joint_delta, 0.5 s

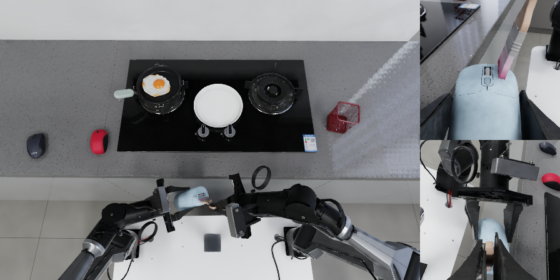R joints 57 57 -59 32 50 -63, 79 -8 205, 5 82 -58, 92 18 34, 5. L joints -22 46 -13 92 -48 -65, 117 74 78, 27 -89 -37, -96 -25 -11, 55. Camera -3 4 893, 36 0 -93, -1 -100 -1

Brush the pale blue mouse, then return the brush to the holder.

R553520451503501505495 L500500499499500500459
